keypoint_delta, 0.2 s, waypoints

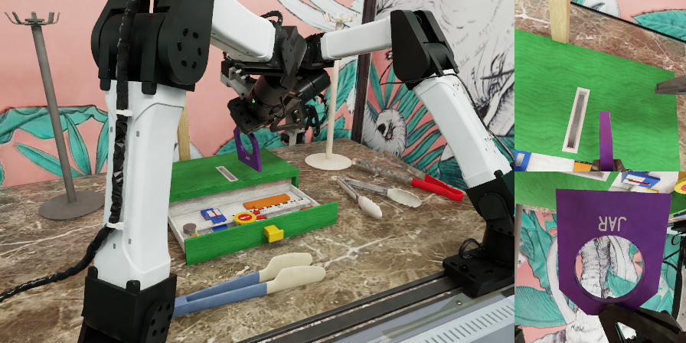R 9 212 800, -75 41 -53, 61 8 -79, 93. L -26 214 760, -33 64 69, 79 -22 58, 8. Camera 410, 0 38 92, 100 0 0

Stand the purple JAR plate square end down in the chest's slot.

R510502506498504503505503497 L499497501493500496505497504
